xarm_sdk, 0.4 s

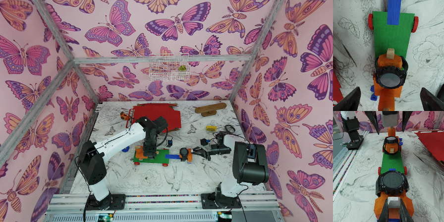R 230 -175 124, 5 95 -31, 100 -6 -1, 15. L 241 63 151, 5 3 -100, -100 2 -5, 85. Camera -107 -27 906, 63 0 -77, -1 -100 -1
right.set_servo_cartesian([229.9, -175.2, 124.0, -179.0, -71.8, 85.8])
right.set_gripper_position(139)
left.set_servo_cartesian([241.0, 63.3, 150.8, -177.0, 1.9, -91.2])
left.set_gripper_position(786)

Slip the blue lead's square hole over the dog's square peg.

right.set_servo_cartesian([230.0, -175.2, 124.0, -179.3, -71.9, 86.1])
right.set_gripper_position(131)
left.set_servo_cartesian([244.6, 73.4, 159.6, -178.0, 1.8, -85.8])
left.set_gripper_position(513)
